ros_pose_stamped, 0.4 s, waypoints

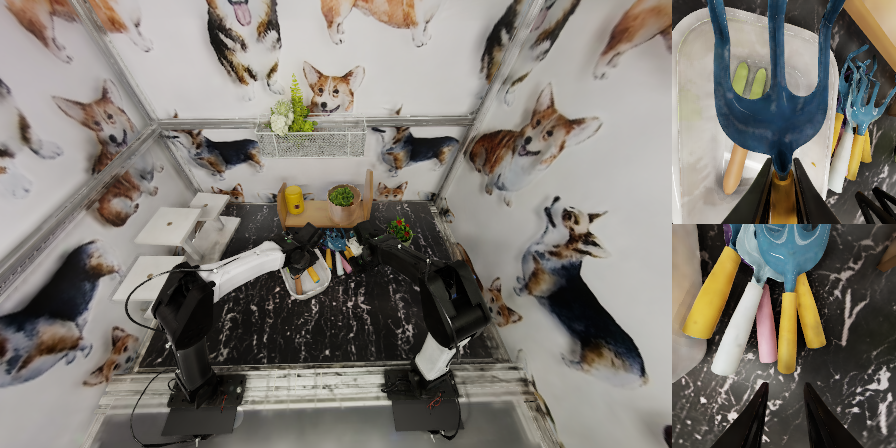R 355 -156 63, 28 14 -95, 44 -90 0, 37. L 361 42 90, 41 -4 -91, 49 -83 26, 18. Camera -50 -55 790, 65 -2 -76, -3 -100 0
right_pose: {position: {x: 0.3550, y: -0.1557, z: 0.0625}, orientation: {x: -0.962, y: -0.223, z: -0.153, w: 0.036}}
right_gripper: {position: 0.0368}
left_pose: {position: {x: 0.3613, y: 0.0418, z: 0.0905}, orientation: {x: 0.938, y: 0.277, z: 0.193, w: 0.079}}
left_gripper: {position: 0.0183}

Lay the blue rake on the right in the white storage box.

right_pose: {position: {x: 0.3538, y: -0.1559, z: 0.0339}, orientation: {x: -0.964, y: -0.215, z: -0.155, w: 0.035}}
right_gripper: {position: 0.0361}
left_pose: {position: {x: 0.3634, y: 0.0355, z: 0.0450}, orientation: {x: 0.941, y: 0.266, z: 0.190, w: 0.082}}
left_gripper: {position: 0.0000}
